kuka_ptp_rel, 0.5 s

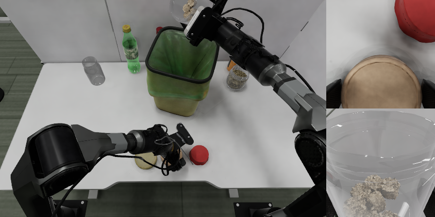R joints 20 106 -89 -56 -16 0, 531 -77 386, 84 55 -4, 36 -49 80, 83. L joints -58 115 -63 3 27 0, 215 -29 20, 12 -21 -97, -86 -50 0, 82. Camera 0 -3 722, 50 2 -86, 1 -100 -1

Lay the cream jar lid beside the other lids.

R: PTP_REL {A1 -0.12, A2 0.10, A3 -0.02, A4 -0.35, A5 -0.23, A6 0.15}
R: GRIP(42.2)
L: PTP_REL {A1 0.12, A2 0.01, A3 0.45, A4 -0.02, A5 -0.41, A6 0.12}
L: GRIP(99.1)
